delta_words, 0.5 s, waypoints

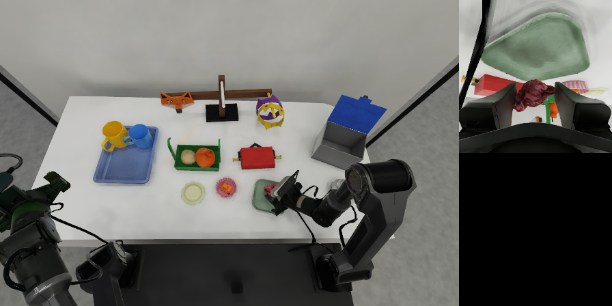R 178 801 248, -50 71 50, -71 0 -71, 51. L -464 527 165, -63 53 57, -68 -2 -74, 92. Camera 859, 2 89 46, 100 -2 0

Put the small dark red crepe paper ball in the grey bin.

R right 129 up 75 away 96 tipaway 1 cw 18 tipright 23 close 5 L right 0 open 1
